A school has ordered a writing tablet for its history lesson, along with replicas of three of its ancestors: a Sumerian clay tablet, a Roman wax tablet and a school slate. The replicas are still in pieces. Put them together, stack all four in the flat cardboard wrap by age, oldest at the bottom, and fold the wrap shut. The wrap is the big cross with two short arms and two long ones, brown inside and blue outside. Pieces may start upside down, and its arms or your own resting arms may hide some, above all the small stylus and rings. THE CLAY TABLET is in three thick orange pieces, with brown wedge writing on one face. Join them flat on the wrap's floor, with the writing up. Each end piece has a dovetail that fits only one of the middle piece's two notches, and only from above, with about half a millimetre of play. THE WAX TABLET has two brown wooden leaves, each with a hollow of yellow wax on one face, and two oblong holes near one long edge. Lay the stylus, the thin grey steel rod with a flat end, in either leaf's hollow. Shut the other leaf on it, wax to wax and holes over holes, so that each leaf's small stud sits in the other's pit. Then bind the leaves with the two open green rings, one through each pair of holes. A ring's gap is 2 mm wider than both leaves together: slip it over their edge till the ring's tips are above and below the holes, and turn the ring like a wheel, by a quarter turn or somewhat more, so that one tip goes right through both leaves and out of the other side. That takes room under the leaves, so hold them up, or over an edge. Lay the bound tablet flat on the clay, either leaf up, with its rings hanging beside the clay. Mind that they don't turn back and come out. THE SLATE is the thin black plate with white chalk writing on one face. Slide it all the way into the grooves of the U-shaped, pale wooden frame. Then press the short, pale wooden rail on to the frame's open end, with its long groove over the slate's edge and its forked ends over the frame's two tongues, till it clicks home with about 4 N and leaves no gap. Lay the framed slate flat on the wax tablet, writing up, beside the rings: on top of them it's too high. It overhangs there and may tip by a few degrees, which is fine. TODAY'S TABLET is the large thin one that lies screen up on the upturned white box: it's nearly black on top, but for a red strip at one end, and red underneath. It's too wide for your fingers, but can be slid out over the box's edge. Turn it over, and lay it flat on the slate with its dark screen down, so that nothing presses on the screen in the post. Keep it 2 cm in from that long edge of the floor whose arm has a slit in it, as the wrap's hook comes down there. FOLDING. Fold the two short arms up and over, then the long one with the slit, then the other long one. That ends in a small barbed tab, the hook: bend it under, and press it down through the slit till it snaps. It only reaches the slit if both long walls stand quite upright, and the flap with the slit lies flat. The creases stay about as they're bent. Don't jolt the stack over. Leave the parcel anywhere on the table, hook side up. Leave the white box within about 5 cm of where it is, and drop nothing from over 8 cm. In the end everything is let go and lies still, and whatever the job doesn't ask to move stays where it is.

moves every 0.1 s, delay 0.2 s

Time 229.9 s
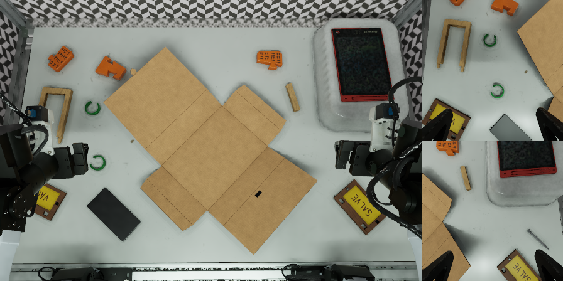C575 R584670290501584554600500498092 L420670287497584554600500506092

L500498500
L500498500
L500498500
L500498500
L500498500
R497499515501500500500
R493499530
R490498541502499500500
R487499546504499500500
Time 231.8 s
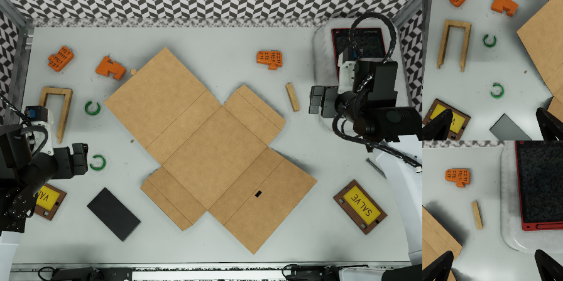C575 R572675326500583556600500501092 L420669287497584554600499506092

R476513538505502500500
R475515537505502500500
R474516536506502500500
R474517535506502500500
R472519534505502501500
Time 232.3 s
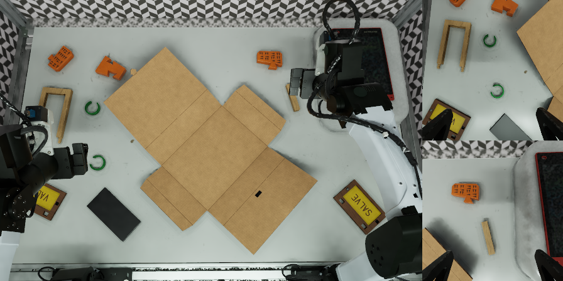C575 R563682340500581558600499501092 L420669287497584554600499506092

R471520533505502501500
R471520531505502501500
R472523528505501501500
R474522525505502501500
R477520522505502500500
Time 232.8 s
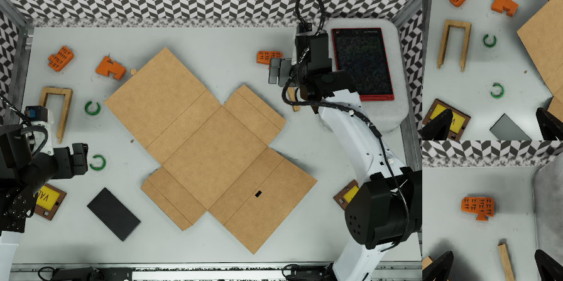C575 R553691351499580560600500502092 L420669287497584554600499506092

R480516520504502500500
R484510515504502500500
R490509514504502501500
R494509511503502501500
R495510512503502500500
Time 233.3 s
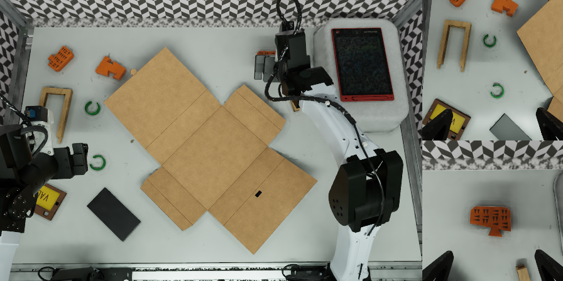C575 R547698357499578562600500502092 L420669287497584554600499506092

R495511511
R496511510
R497510509
R497510509
R497508508
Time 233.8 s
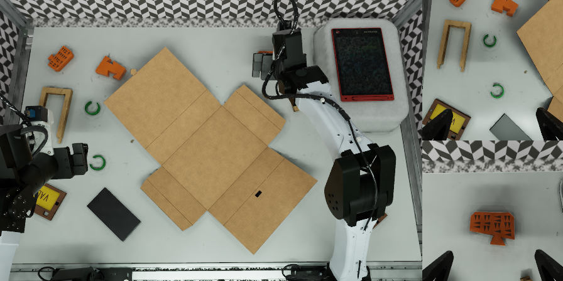C575 R546701360499578563600500501092 L420669287497584554600499506092

R497506506
R497505504
R498504504
R498504504
R498504504
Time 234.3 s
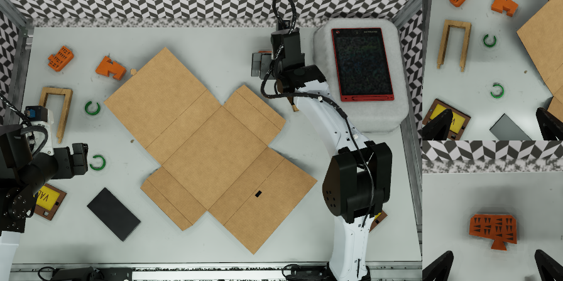C575 R546702361499577563600500501092 L420669287497584554600499506092

R497504503
R497504503
R498504502
R498503502
R498503502
R498503502
R498503502
R498503502
R498503501
R498502500
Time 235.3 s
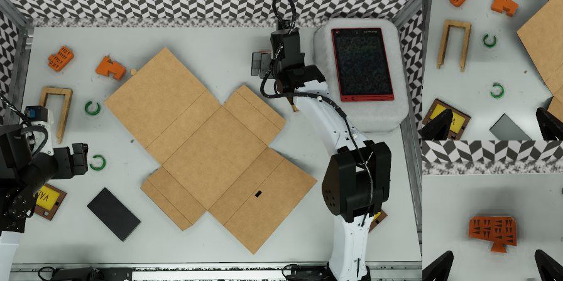C575 R546702362500577564600500500092 L420669287497584554600499506092

R497500500
R497500499
R497501499
R497501499
R497501499
R497501499
R497501499
R497501499
hold
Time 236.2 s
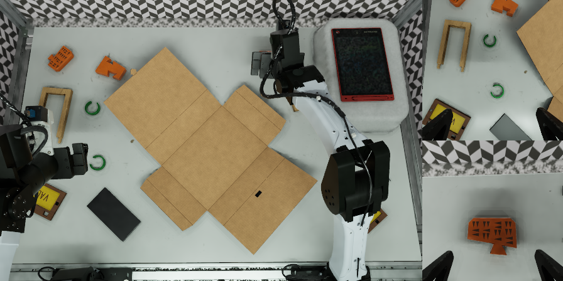C575 R546703362500577564600500500092 L420669287497584554600499506092

hold
hold
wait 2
R501508507
R501515512500501500500
R502517514
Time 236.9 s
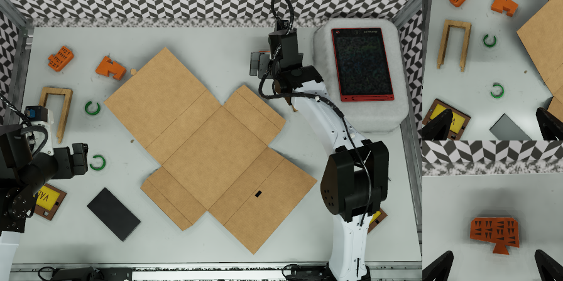C575 R545703362500577564600500500092 L420669287497584554600499506092

R503515512
R504509512
R503503513
R503500509
R503502506
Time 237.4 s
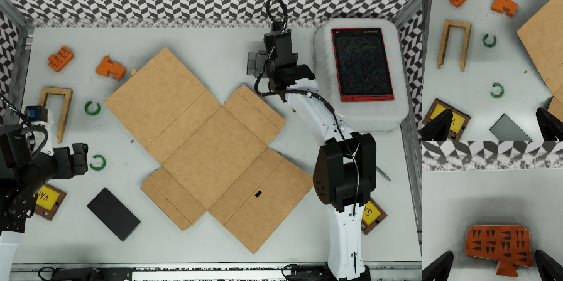C575 R544710367500577564600500500092 L420669287497584554600499506092

R504503506
R504504507
R504505508
R505505507
R505503505
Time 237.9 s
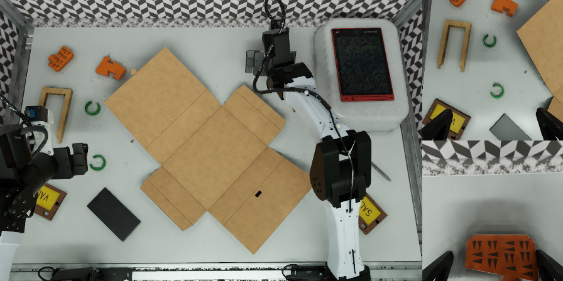C575 R543712369500577564600500500092 L420669287497584554600499506092

R506501503
R506499502
R506499502
R506499501
R506500501
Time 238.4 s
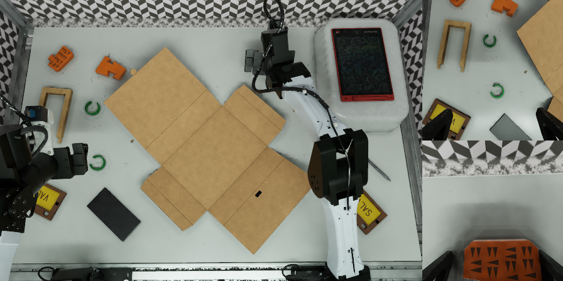C575 R543713370500576565600500500092 L420669287497584554600499506092

R506500501
R506500501
R506500501
R506500501
R506500500
R505500500
R502501499
hold
R499501498
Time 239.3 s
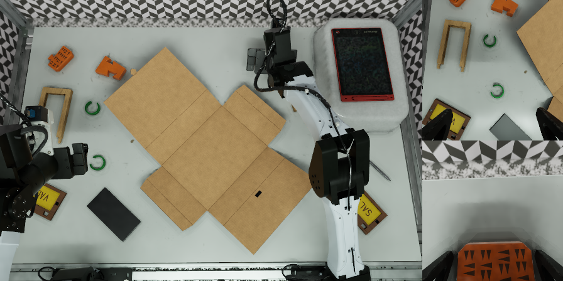C575 R545713371501576565600500498092 L420669287497584554600499506092

R499501498
R499501498
R499501498
R499501498
R499501498
R499501498
R499501498
R499501498499500500469
R499500499499500500469
R499500499499500500483
R499500499499500500486
R499500500500500500486
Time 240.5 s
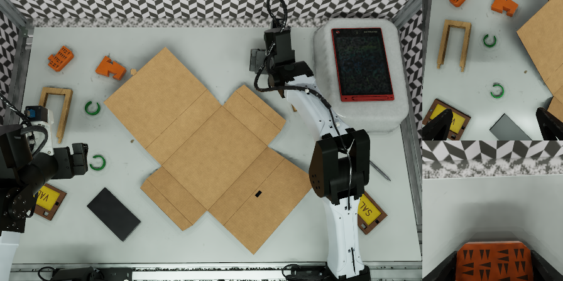C575 R545713370501577564600500499076 L420669287497584554600499506092

R499500500500500501486
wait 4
R499489500
R499478500
R493458493498502500490
R488440488498504500490
R483443477497509500490
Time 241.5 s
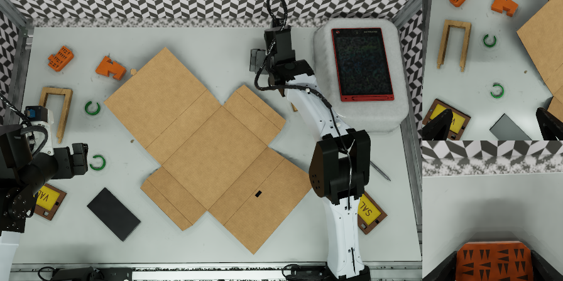C575 R544711369500578562600500499076 L420669287497584554600499506092

R480454465495513500490
R476463455493515500490
R484468466496512500490
R489466467499515499490
R492464466501517499490
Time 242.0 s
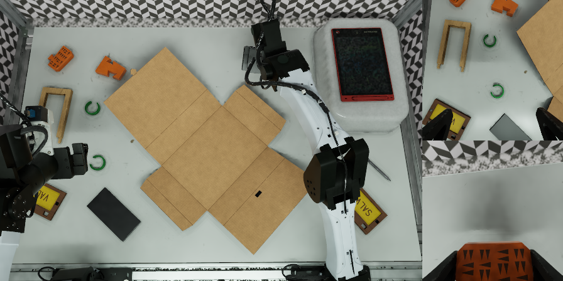C575 R536702359506584554599500490076 L420669287497584554600499506092

R491463460501520499490
R494467467502516499490
R491474464502516498490
R493481460502517498490
R493484455502519497490
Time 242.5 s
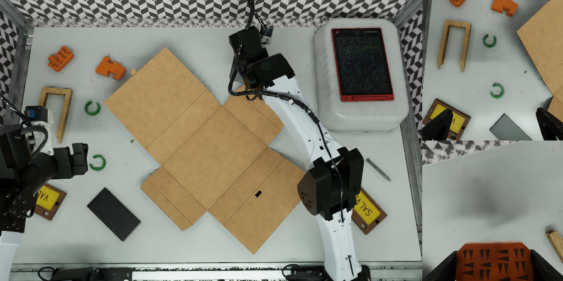C575 R531696348514586550597500474076 L420669287497584554600499506092

R495482465504515498490
R494481466506516498490
R496483465507517498490
R494486459507518497490
R496484468507514497490
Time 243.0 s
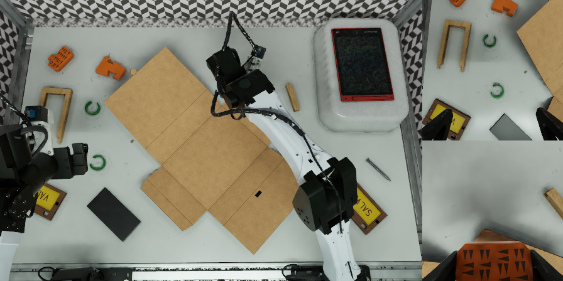C575 R526698334523586545591498458076 L420669287497584554600499506092

R494486467508514497490
R496487466508515496490
R495490460509516495490
R498487469508512496490
R496488467508511495490
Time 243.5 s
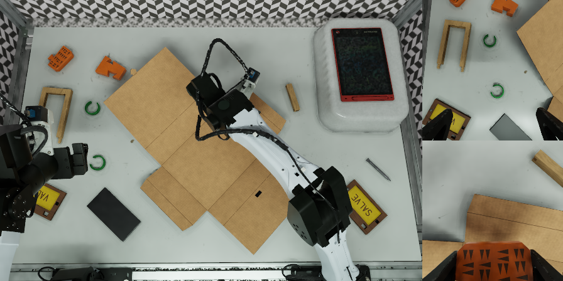C575 R520701321531585544584498445076 L420669287497584554600499506092

R497487469509511495490
R498487467510512494490
R498489468509510494490
R501493475507508494490
R506497483506506494490
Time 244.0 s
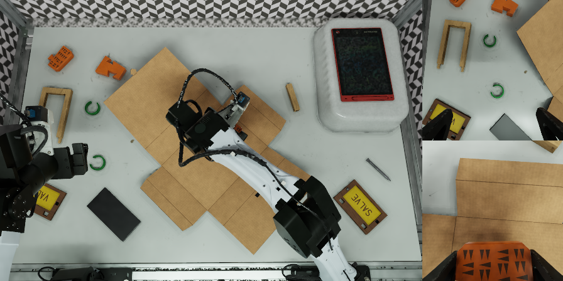C575 R513704308536582544577500437076 L420669287497584554600499506092

R510500488505505493490
R511502489504504493490
R509501491504502493490
R507502491504501493490
R505502492504501493490
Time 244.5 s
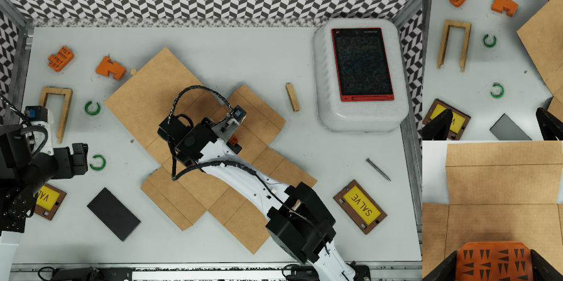C575 R512706304539581544573502432076 L420669287497584554600499506092

R505503493504501493490
R506503493504501493490
R507502494503500493490
R508500495503500492490
R508499497502500492490
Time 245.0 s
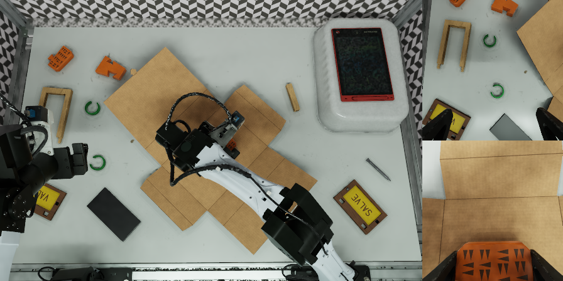C575 R511708302539580545572503431076 L420669287497584554600499506092

R508498497502499492490
R508497497502499493490
R508494497503499493490
R508494497503499493490
R508494497503499493490
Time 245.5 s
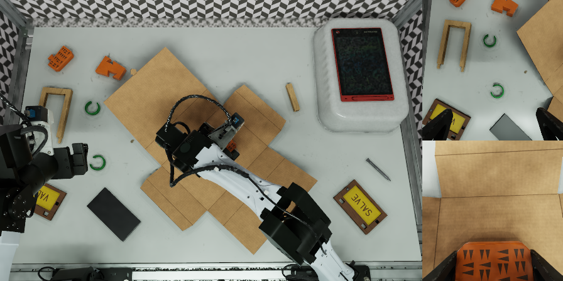C575 R512709302540580545572503431076 L420669287497584554600499506092

R508494497502499493490
R508494497502499493490
R507495497502499494490
R507495496501499494490
R507495496501500494490
R508499497501500495490
R509502498501500495490
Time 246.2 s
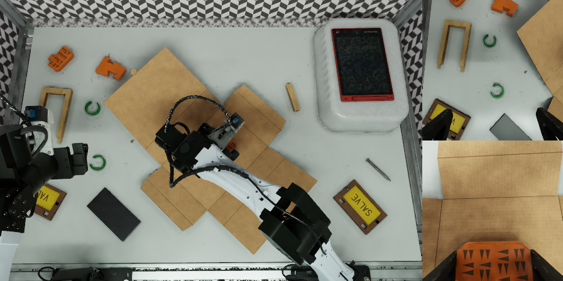C575 R512709302541579546572503431076 L420669287497584554600499506092

R510505498501500494490
R509505499501501495490
R508506500501500495490
R508508500501500495490
R508508500501500495490
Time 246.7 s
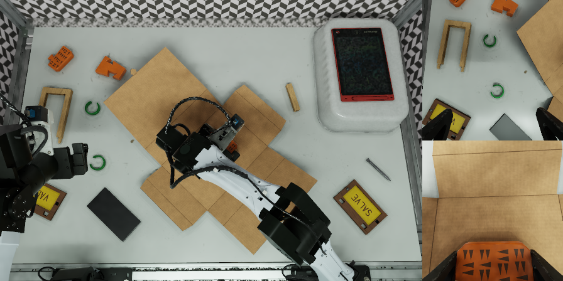C575 R512710302541579546572503431076 L420669287497584554600499506092

R508505500501500495490
R508502500501500495490
R508501499501500495490
R508501499501500495490
R508501499501500495490
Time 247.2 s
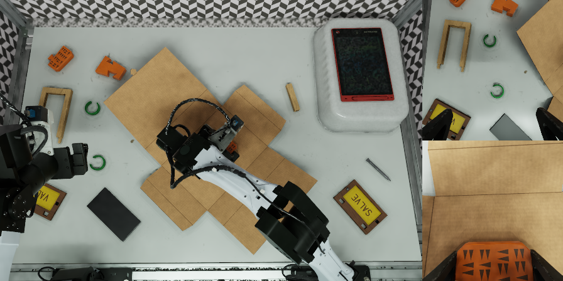C575 R512712302541579546572503431076 L420669287497584554600499506092

R508501499501500495490
R508501499501500495490
R507501499501500496490
R505500499
R503500499
R502500499
hold
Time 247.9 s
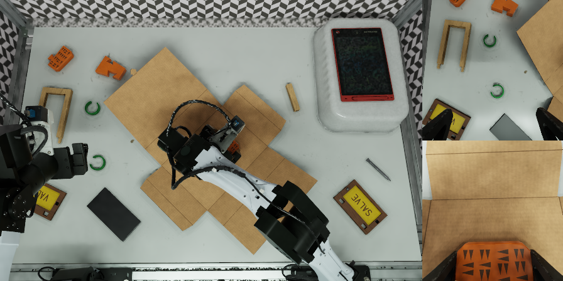C575 R514712302544576547572501431076 L420669287497584554600499506092

hold
hold
R501500499499500500514
R501500499499500500511
R501500499499500500508
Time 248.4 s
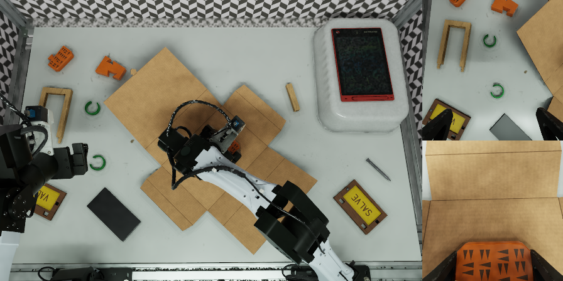C575 R514712302544576547572501431078 L420669287497584554600499506092

hold
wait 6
R495494495 L500502515501503501500
R491487491 L500504531503507503500
R487481488 L500504544505511504500
R486483490 L500500537507510504500
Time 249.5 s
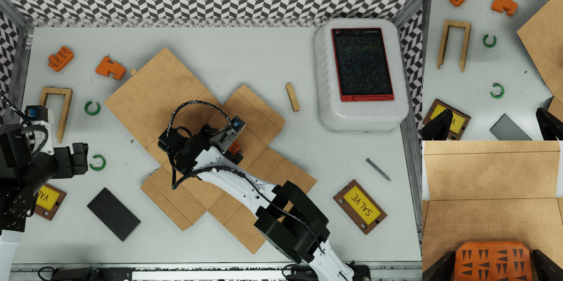C575 R515712301545576546572499431087 L420671289497585553600500505092

R486481488 L500494540508511504500
R488480486 L499492544508511504500
R486475485 L498495552507512504500
R488481488 L499497539505510502500
R494489491 L499498537503510502500
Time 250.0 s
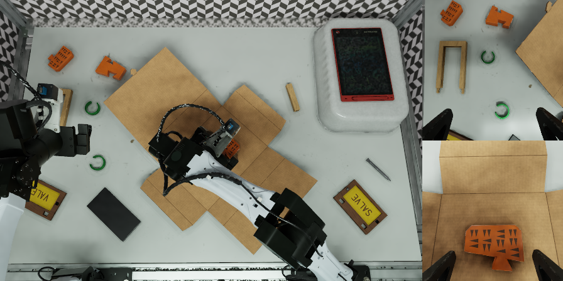C575 R509704298544576548573501431087 L419673304500583556600505492092

R499497494 L499497539502510501500
R500500496 L498500548501511501500
R499500498 L500504534500509501500
R498500498 L501509530498509500500
R498500498 L502510531497510500500
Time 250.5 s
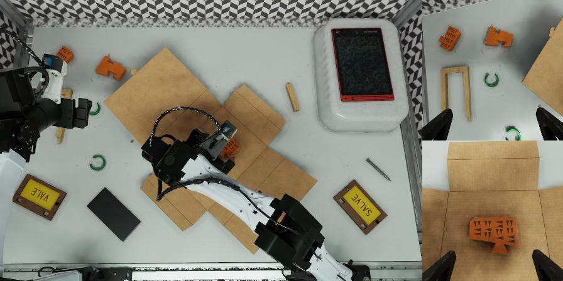C575 R508702296545576547573500431087 L418674320504582556598507482092

R498500498 L500512541496511499500
R498500498 L501514528495508499500
R498500498 L505522522493509498500
R498500498 L509525520492510498500
R498500499 L510528529492512497500
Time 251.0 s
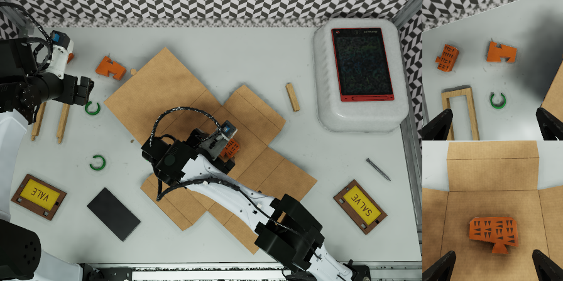C575 R508702296545576547573500431087 L417678333509584553596507473092

R497499499 L509526519492510497500
R497499500 L512530513492510497500
R497499500 L515530509493511498500
R497500500 L516529514494511498500
R497500500 L516529513494510498500
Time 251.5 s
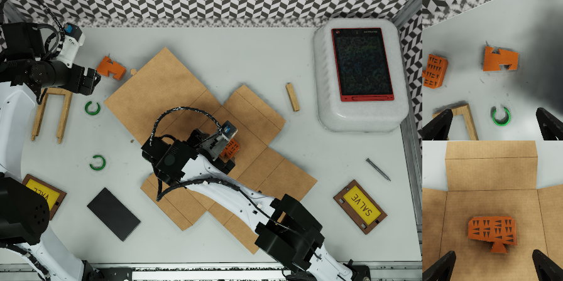C575 R508702295545576547572500431087 L418687343515587546593503463092

R497500500 L515524507495508498500
R498500500 L514520503496506498500
L512516502497505498500
L511516504498504498500
L510517504498504498500
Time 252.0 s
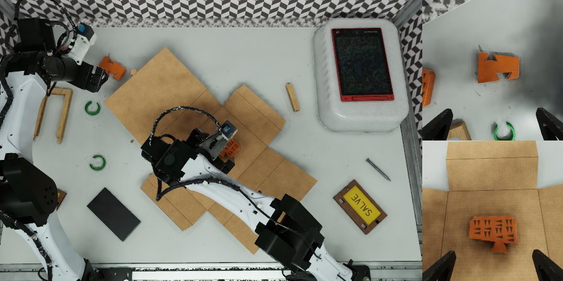C575 R508701295545576547572500431087 L420694347518589542590502457092

L510516504498503498500
L510515505499503498500
L510513507500503498500
L510512507500503498500
L509510506500503498500
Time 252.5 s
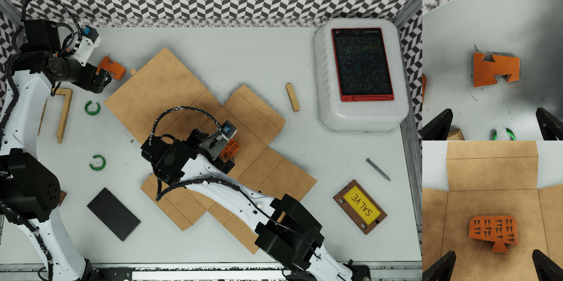C575 R508702295545576547572500431087 L421698347519590540590501456092

L508508504500503498500
L508506503500502498500
L508506503500502498500
L508506502500502498500
L508506502499502498500
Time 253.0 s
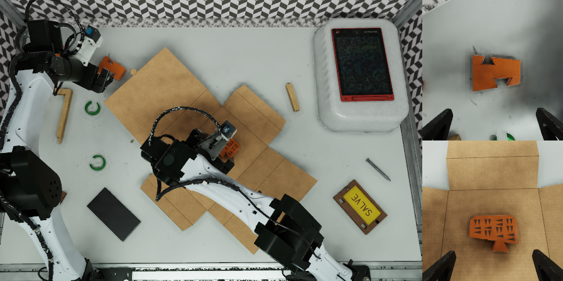C575 R508702295544576547572500431087 L422699348519590540590501455092

L508506502499502498500
L508506501499502498500
L508507501499502498500
L508508500499502498500
L508508500499502498500
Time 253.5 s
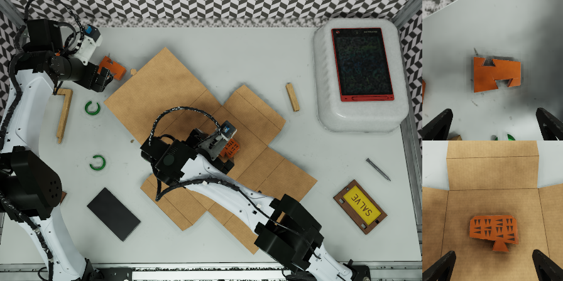C575 R508702295544576547572500431087 L422699349519589541590501455092

L508508500499502498500
L508508500498502498500
L508508499498502498500
L507508499498502498500
L505507499
L507516505
L508523510
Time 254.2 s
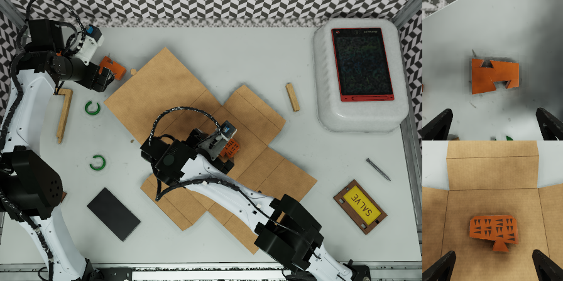C575 R508702295544576547572500431087 L422699349520589541589501455092

L509527513499500499500
L510525512
L508518511
L506512511
L503508509
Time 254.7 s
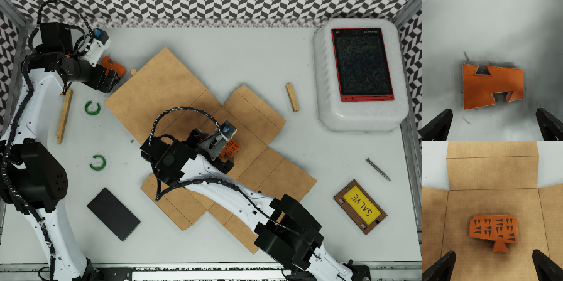C575 R508702295544576547572500431087 L425708351521590539589499454092

L503508507
L503509506
L504511507
L504513507
L504512507
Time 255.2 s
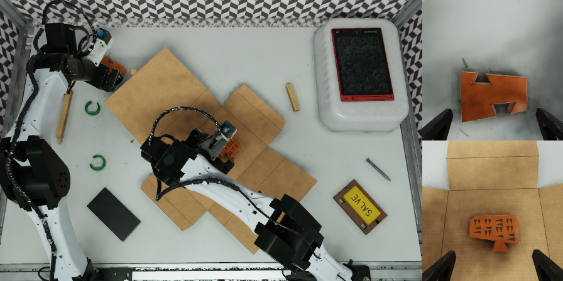C575 R508702295544576547572500431087 L425710353521589540589500454092

L503509505
L502506504
L502504503
L502504503
L502504502
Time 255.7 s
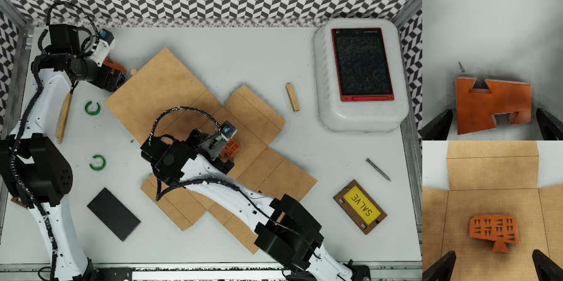C575 R508702295544576547572500431087 L426712354521589540589499454092

L502504502
L502504502
L502504502
L502504502
L502504502
L502504502
L502504502
L502504502
L502504502
L501504501
L501504501
L500504501
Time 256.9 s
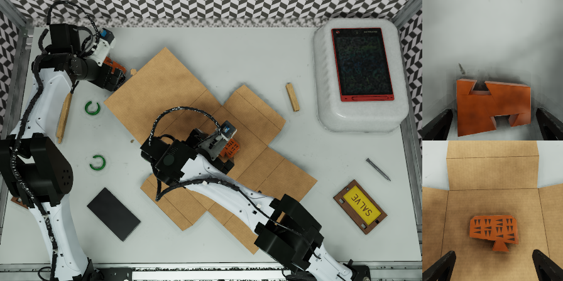C575 R508702295544576547572500431087 L426712355521589540589499454092

L500504501
L500504501
L500504501
L500504500
L500503499
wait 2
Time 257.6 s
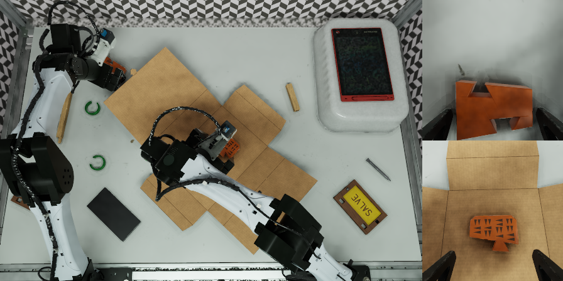C575 R508702295544576547572500431087 L426712355521589540589499454092

L500501499499500500469
L500501500499500500469
L500501499499500500484
L500501499499500500486
L500501498499500500486
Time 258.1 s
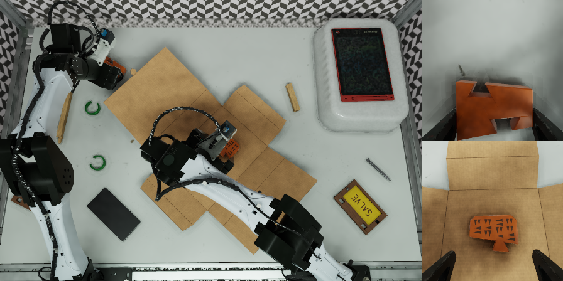C575 R508702295544576547572500431087 L426712356521589540589499454076

L501501498499500500486
L501501498
L501501498
L500501498
L501501498
L500501498
L501501498
L500501498
L500501498
L500501498
L500501498
L501501498
L501501498
L500501498
R506496498494502505500 L500490498
R511492496489505510500 L501479498
R513488494486506513500 L500465499501501501490
R514481494486506515500 L501455499504501503490
R513477493487505515500 L500451497504502504490
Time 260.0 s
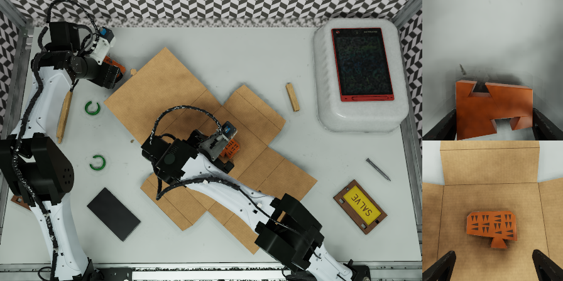C575 R509703294542582539570498429087 L426708356521589540589499454076

R508481492491502511500 L500458496504502503490
R507483489490502511500 L500443499510503506490
R507484488489502512500 L499436498514505508490
R509482489488502514500 L500431497516506510490
R510477489489503516500 L501429497519507511490
